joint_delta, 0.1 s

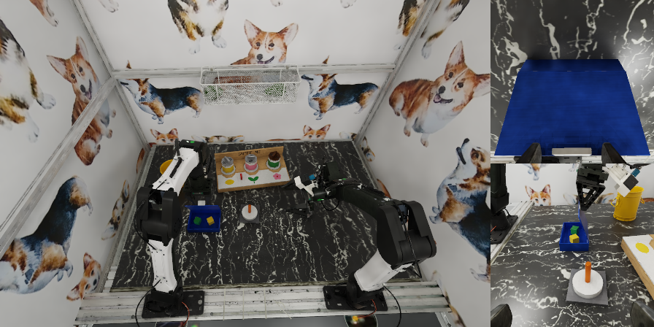R joints 12 95 57 -26 -76 -62, 299 -95 166, -3 97 -22, 100 3 -1, 90. L joints -14 115 104 -91 3 -10, 325 227 126, -22 0 -97, -2 -100 0, 49. Camera -119 58 878, 64 -1 -77, -3 -100 -1

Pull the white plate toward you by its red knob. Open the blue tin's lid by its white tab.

R499494505498497497501 L496461485526491490501
